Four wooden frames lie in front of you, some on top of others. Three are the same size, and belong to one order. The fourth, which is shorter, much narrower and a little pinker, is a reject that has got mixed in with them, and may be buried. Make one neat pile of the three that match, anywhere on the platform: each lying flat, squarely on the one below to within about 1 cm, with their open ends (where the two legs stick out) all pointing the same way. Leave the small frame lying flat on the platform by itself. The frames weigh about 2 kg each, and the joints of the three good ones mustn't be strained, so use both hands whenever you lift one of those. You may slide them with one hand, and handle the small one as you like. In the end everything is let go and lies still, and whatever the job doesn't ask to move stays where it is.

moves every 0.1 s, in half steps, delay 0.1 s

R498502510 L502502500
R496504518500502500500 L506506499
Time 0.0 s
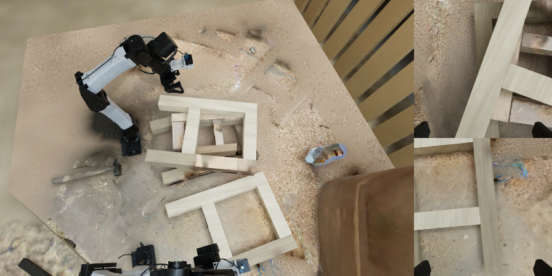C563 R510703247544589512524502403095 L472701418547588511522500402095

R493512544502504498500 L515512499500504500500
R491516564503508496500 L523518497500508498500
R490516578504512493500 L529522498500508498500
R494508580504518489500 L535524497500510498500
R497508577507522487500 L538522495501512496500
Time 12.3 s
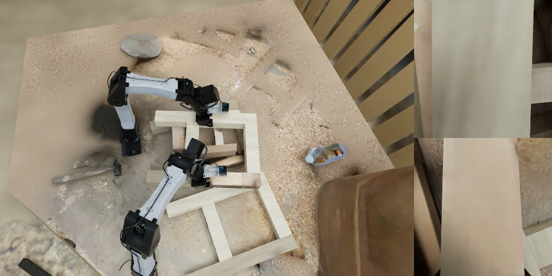C563 R505742323549587498497500400054 L504742393539592502498503400055

R574432415501484467490 L547442412495486466490
R577430412499484467490 L550444406493486466490
R580426408499486465490 L555446403493486466490
R578426410497486465490 L556446405492488468490
R579422404497488463490 L559446400492488468490
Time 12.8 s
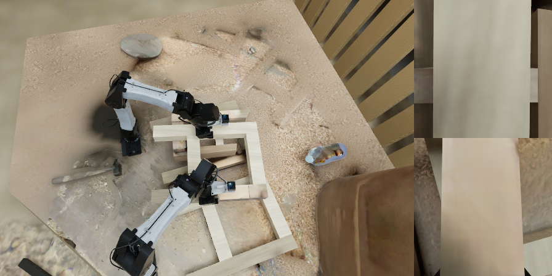C563 R511744308547588505506503400053 L505741378540591508507505400055

R579420402497488463490 L558446397492488470490
R576418407497488463490 L555446403492488470490
R575414401496488460490 L558446397490488469490
R578408389494490460490 L560448386488490467490
R565408411494492460490 L557448410488494469490
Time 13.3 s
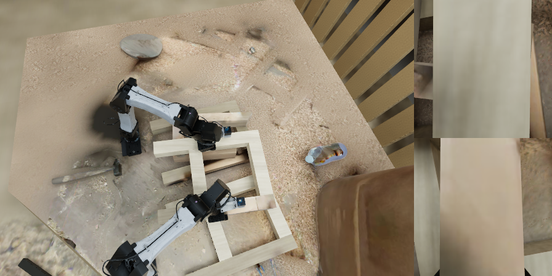C563 R517745296544589511512506401053 L507741365540591513513508401055

R561410431494490458490 L549446428490490471490
R569414434497488456490 L544448433491488472490
R578418420497486454490 L546452415491484472490
R581416414495484454490 L549454408490484469490
R579424412495484452490 L550466404488484469490
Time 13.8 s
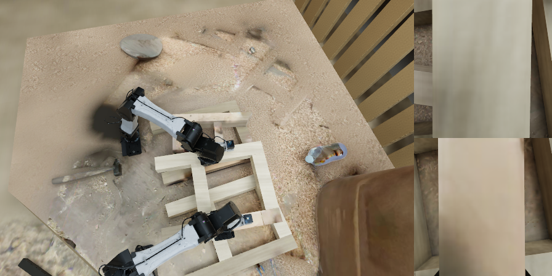C563 R522748280540591513516507402053 L509743348541590515517509402055

R582432419495484452490 L547476410488482471490
R585436423496482448490 L546476413490480471490
R599426433499480443490 L555464421493478464490
R613418446503478437490 L562454435496476458490
R613420458505480438490 L562452447498476459490
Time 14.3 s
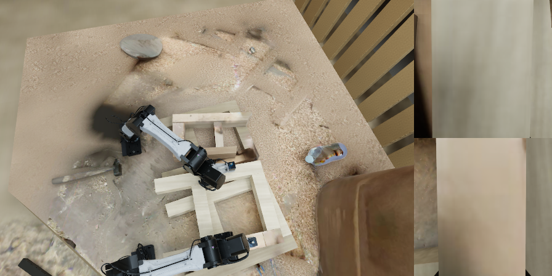C563 R523755263535593512519505402053 L509752331536592513519506402055

R602416478504482440490 L557446471500478461490
R594420489506484442490 L553448480499480463490
R589424492505486446490 L548452485499482465490
R588430491505486446490 L550458484499482465490
R587436493505486448490 L550462484499482465490
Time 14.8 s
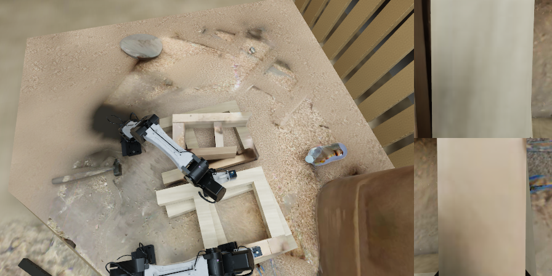C563 R528757256539591514524505403053 L510755323538592514524505403055

R583440494504486450490 L550464486501484465490
R578444496503488454490 L549466488501484467490
R576448497503488456490 L547466489502486468490
R572452496505488456490 L547470489502486468490
R570456496504490458490 L545472489504486468490
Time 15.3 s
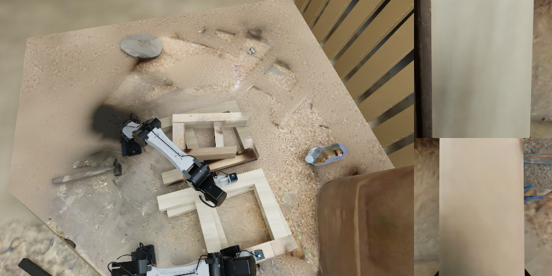C563 R531757253542590515527504404053 L511756320538591514526504404055

R567456499504490460490 L542470492504488468490
R563456503506490462490 L542468496504488468490
R558456506505492464490 L541466500506488471490
R558454508505492464490 L540466502506490471490
R558454508505492464490 L540466502506490471490
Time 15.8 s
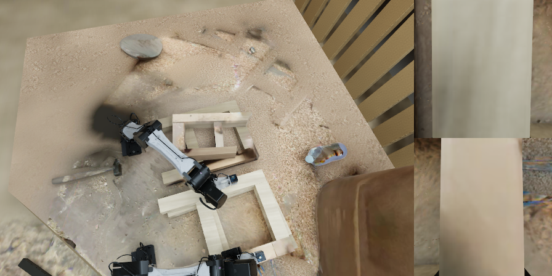C563 R533757252544588516528503404053 L512757319539591514528503404055

R556454505505494464490 L540466504506490471490
R556456507505494466490 L540466504506490471490
R553456509505494466490 L540466506506492471490
R551456508504494468490 L539466508506492473490
R549456508504496470490 L537466510505492475490
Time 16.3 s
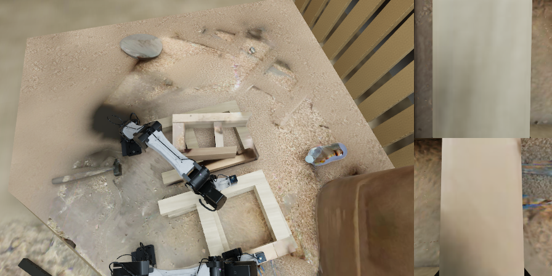C563 R534757251546587517529503404053 L512756318541590515529503404055

R547456508504496470490 L534468511505492476490
R545456509502496472490 L533470511504492478490
R545456509502496472490 L531472510504494480490
R543458511501496474490 L529474510502494482490
R541458510501496474490 L525476509501494484490
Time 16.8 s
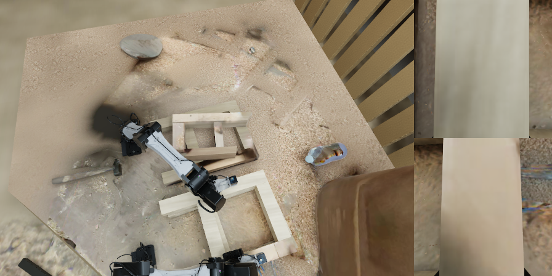C563 R535757251547586518529504404053 L513756318545588517529504404055

R539458510501496476490 L521478506498494487490
R537458510499496477490 L519480506498496489490
R533460507498496479490 L515482505498496491490
R529462506498498481490 L514484503497496493490
R524466505497498483490 L508486502497496495490
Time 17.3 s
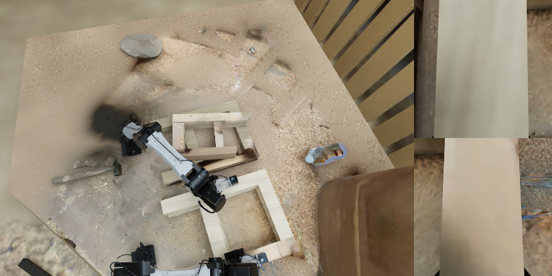C563 R537756252551584519530504405053 L516754318548585519530504405055

R518470504497498487490 L504488503
R512474502498498491490 L500490502
R508478502497500493490 L498492502
R508478502497500493490 L496492501
R508478500497500493490 L495492503
R509478498497500493490 L495492505
R509478498497500493490 L495492505
R509478496497500493490 L494492507
R509478496497500493490 L494492507
R509480496497500493490 L494492507
R509480496497500493490 L494492507
R509480496497500493490 L494492507
R509480496497500493490 L494492507
R507480497497500493490 L493494507
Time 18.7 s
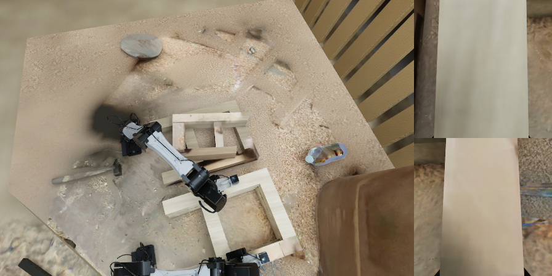C563 R539755252554582520530503405053 L517754318550584519530503405055

R507480497 L493492507
R507482497 L493492507
R505482497 L492492509
R505482497 L492492509
R505482495 L490492508
R506482493 L490492510
R506482493 L489492512
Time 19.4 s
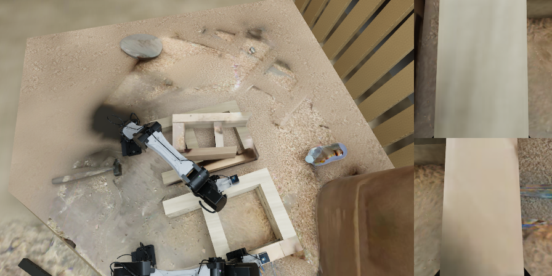C563 R539755252554582519530502405053 L517754318551584518530503405055

R506482491 L489492514
R506484493 L487490514
R503484495 L487488516
R503484495 L487488516
R503484495 L487488516
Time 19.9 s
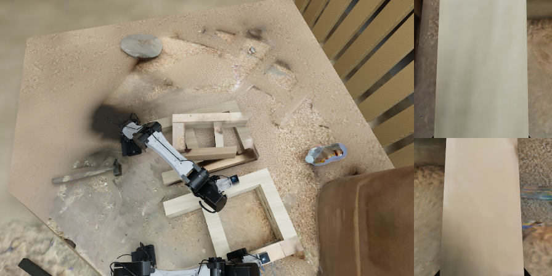C563 R540754251555581519531501405053 L517755318551584518530501405055

R503484495 L487488516
R503486495 L487488516
R503486495 L485488515
R503486495 L485488515
R504486493 L484488519
R504486493 L483488521501500506490
R502488490 L485488522501500506490
R503490486 L486488520501502506490
R501492486 L488488518501502506490
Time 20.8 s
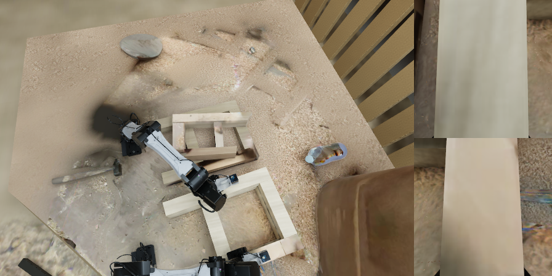C563 R540754252555581519532500405053 L517755318552584518532500405055

R501492486 L489488516501502506490
R501492486 L489486516503502507490
R501492486 L489486516503502507490
R501492486 L489486516503502507490
R501492486 L489486516503502507490
R501494486 L489488516503502507490
R501494486 L489488516503502507490
R501494486 L489488516503502507490
R498498498502502502490 L494492507501500506490
R499500506 L498494500501498504490
R499500506 L498494500
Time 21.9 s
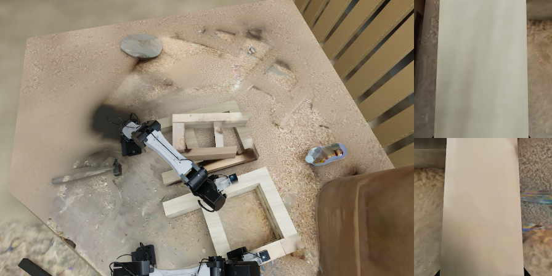C563 R540753253555581519532500405053 L517754318552584517532500405055

R500508502 L500502500
R502516500 L502514498
R502520498 L502518498
R502524498 L502524498
R502530498 L502530498
R502534498 L502534498
R500536500 L502538498
